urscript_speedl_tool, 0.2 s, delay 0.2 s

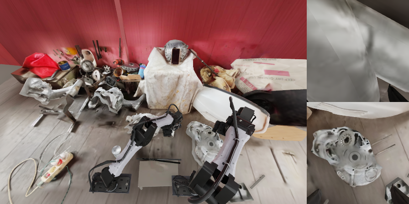R 377 631 337, 24 89 39, 85 0 -53, 91. L 61 893 517, -21 94 26, 15 30 -94, 86. Camera 943, -2 74 68, 100 3 0

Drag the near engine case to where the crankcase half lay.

speedl(in_tool([0.000, 0.000, 0.000, 0.00, 0.00, 0.00]), a=5) # right
rq_move(1) # right
speedl(in_tool([-0.031, 0.008, -0.214, -0.04, 0.13, -0.70]), a=5) # left
rq_move(17) # left
